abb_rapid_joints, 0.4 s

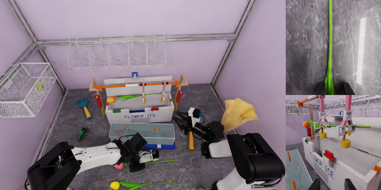R joints 0 95 21 82 -52 6, 344 -177 187, 62 78 9, 78 -62 0, 35. L joints -53 97 50 -23 14 31, 173 4 16, 0 -41 -91, -100 -5 3, 26. Camera -62 11 809, 67 -3 -74, -5 -100 -1
T_ROB_R: MoveAbsJ [0.0,94.9,20.8,82.3,-51.6,6.3], vmax, fine, tool0;
T_ROB_R: g_MoveTo 35.4;
T_ROB_L: MoveAbsJ [-52.6,97.4,50.0,-22.5,13.7,31.3], vmax, fine, tool0;
T_ROB_L: g_MoveTo 25.8;

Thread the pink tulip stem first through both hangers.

T_ROB_R: g_MoveTo 36.4;
T_ROB_L: MoveAbsJ [-52.8,97.9,50.3,-21.4,12.3,31.6], vmax, fine, tool0;
T_ROB_L: g_MoveTo 25.9;
